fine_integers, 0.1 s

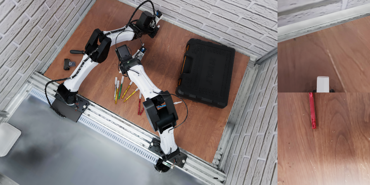R 332 82 81, 44 17 -88, -10 -97 -24, 26. L 663 85 17, 75 -29 -60, -35 -94 2, 12. Camera 11 -130 908, 23 12 -97, 47 -88 0
33177,8159,8139,-28460,2276,-6504,2635,66278,8517,1659,26182,-4547,13073,1224

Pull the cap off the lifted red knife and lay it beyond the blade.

25608,4404,9801,-29875,4171,-6731,2662,66648,9093,1046,26291,-4587,13256,0
